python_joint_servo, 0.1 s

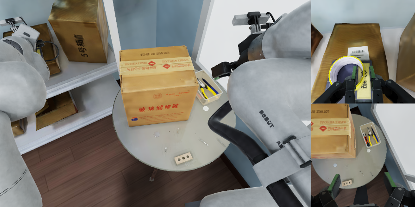R joints -4 -62 -7 -160 -3 127 -4, 352 -289 398, 47 -1 -88, -2 -100 0, 91. L joints 10 38 3 -103 -12 196 9, 809 431 213, 78 23 -58, 28 -96 0, 30. Camera 8 2 838, 54 -11 -84, -18 -98 1
right.servo_j([-0.063, -1.078, -0.121, -2.797, -0.056, 2.211, -0.071])
right.gripper.move(0.091)
left.servo_j([0.169, 0.671, 0.045, -1.792, -0.210, 3.417, 0.165])
left.gripper.move(0.030)

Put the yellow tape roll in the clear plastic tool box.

left.servo_j([0.171, 0.707, 0.044, -1.753, -0.207, 3.419, 0.164])
